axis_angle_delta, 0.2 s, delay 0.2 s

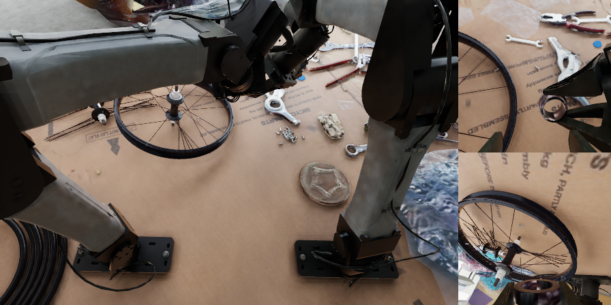R 373 -44 130, -5 63 -78, -83 -46 -31, 37. L 336 -10 180, 67 -9 -73, 4 -99 16, 57. Camera -83 5 549, 53 2 -85, 2 -100 -1

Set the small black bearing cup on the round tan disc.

right position: -4.4 -4.4 -0.8; rotation: -0.33 -0.02 0.94 15.9; gripper: 3.2
left position: -3.9 6.4 6.4; rotation: 0.24 -0.35 -0.91 15.9; gripper: 9.2
